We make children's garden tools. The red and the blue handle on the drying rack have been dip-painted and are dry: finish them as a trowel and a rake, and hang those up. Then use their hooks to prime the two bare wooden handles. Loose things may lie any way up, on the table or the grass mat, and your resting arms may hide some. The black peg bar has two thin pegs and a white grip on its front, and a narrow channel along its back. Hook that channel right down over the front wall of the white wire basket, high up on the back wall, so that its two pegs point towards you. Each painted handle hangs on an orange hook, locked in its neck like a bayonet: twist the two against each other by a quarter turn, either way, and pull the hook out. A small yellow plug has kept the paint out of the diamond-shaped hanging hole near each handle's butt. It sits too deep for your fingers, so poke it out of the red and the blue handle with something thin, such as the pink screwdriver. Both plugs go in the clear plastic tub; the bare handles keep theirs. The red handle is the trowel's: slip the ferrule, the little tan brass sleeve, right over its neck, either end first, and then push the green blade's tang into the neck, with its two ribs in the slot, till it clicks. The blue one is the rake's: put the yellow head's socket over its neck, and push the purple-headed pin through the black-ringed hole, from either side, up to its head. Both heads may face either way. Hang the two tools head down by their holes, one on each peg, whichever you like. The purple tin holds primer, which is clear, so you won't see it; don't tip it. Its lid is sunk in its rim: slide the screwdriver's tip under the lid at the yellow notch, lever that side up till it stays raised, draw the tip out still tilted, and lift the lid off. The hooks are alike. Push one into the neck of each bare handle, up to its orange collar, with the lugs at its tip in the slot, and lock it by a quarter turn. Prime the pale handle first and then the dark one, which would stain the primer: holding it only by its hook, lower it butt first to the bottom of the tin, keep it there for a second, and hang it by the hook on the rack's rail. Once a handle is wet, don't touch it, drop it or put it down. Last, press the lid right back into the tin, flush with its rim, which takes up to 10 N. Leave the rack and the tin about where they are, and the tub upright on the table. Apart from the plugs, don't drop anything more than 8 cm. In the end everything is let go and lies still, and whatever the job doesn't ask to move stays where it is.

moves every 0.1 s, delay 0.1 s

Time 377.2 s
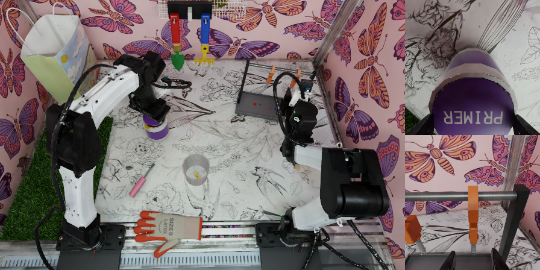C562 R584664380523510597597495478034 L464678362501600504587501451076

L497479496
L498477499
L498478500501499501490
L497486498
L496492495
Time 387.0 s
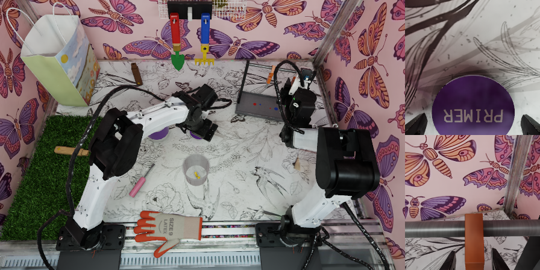C562 R586665392523510597597496477034 L504702360511597522589500454092

R500500501500500499466
R500500501500500499485
R500500500500500500492
R500500500500500500492
R500500500500500500492
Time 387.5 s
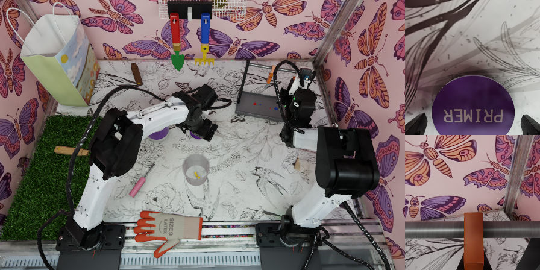C562 R586665392523509597597495478010 L504702360511597522589500454092

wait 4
R500499499499500500491
R500498499498500500491
R499492499
R499486498
R498483496499500500491
R498481495
R498485496
R499489496
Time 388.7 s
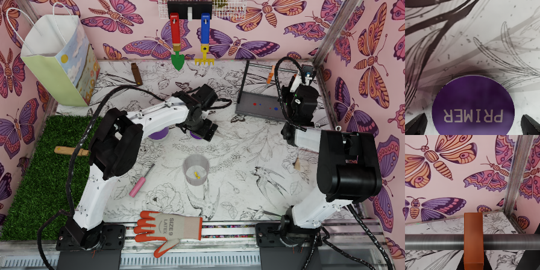C562 R586662392523510597597495478010 L504702360511597522589500454092

R500492497
R501492497
R500491497
R500490497
R500491498
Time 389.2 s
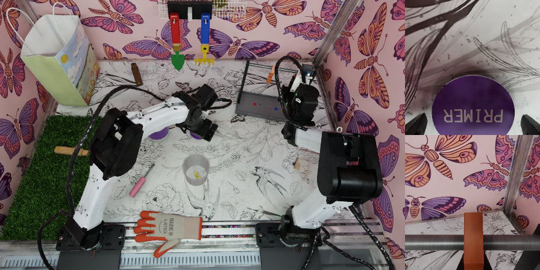C562 R586661391523511597597494478010 L504702360511597522589500454092

R500494499
hold
hold
hold
hold
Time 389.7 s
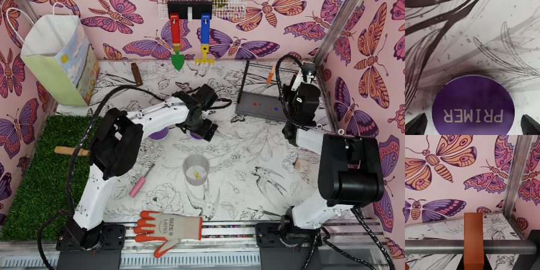C562 R586660391523511597597495478010 L504702360511597522589500454092

hold
R494499499501499500491 L499495498499500500500
R488499498501497500491 L496491495497500501500
R481500496501495500491 L495479494498503502500
R477500493501494500491 L495466495499506502500
R474502491501494500491 L493455498502512503495
R473505490500494500491 L489446499504518503495
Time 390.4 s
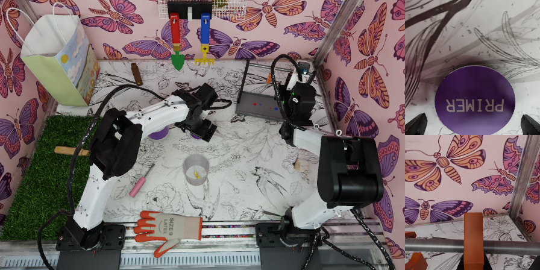C562 R579658391517509598598495483010 L502699359508598519587502451091

R474507489499494500491 L483441499504523503492
R476506490499495500491 L478439499504526504495
R486506491499497500491 L481454500503520503500
R492508487 L475460498502520503495
R497510483 L470464495500522503495
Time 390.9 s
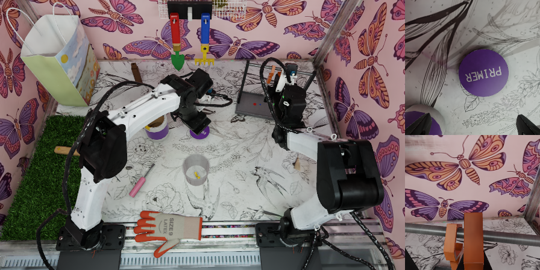C562 R570657389510508599599495490010 L496683359509598520572508431082

R498510483 L472466495500519502500
R499507486 L466466496499518502495
R500508488499500501491 L464469494498518501495
R501510489 L462471493497518501500
R500511491 L458473493497518501495
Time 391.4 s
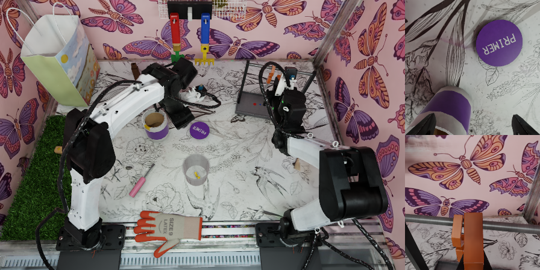C562 R569657385510508599599494490010 L482675360506598517556510418075

R500510493 L457477491497517501495
R500509495 L457481489497517501500
R501509495 L456486488497516501495
R501508495 L456488489497516501495
R501508495 L456490489497516502500
